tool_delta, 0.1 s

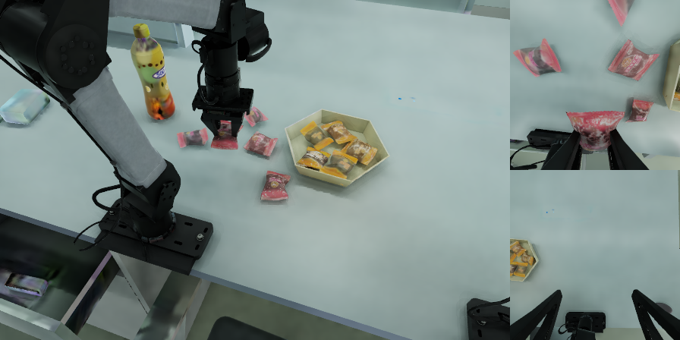R 533 244 401, 14 89 43, 95 0 -30, 95. L -59 461 522, -1 100 -2, 99 1 -13, 30. Camera 551, -1 73 68, 100 1 0

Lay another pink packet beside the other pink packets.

R500500500500500500501 L511481541499502504499
